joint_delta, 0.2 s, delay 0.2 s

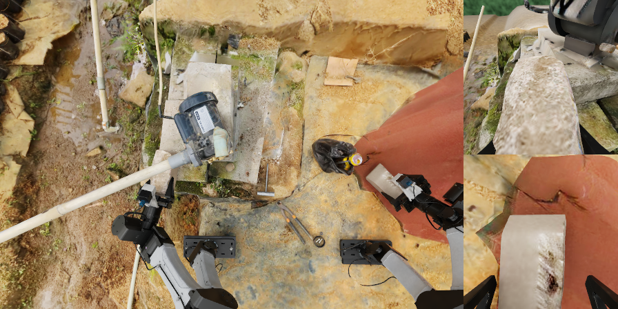R joints -35 76 44 -43 -28 -79, 254 -389 74, 45 26 -86, 70 -70 15, 95. L joints 57 70 30 3 64 33, 277 453 172, 94 -21 -26, -21 -98 0, 60. Camera 299 206 945, 8 2 -100, 0 -100 -2

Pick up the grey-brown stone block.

R532537457602516536500 L491524483561502515460
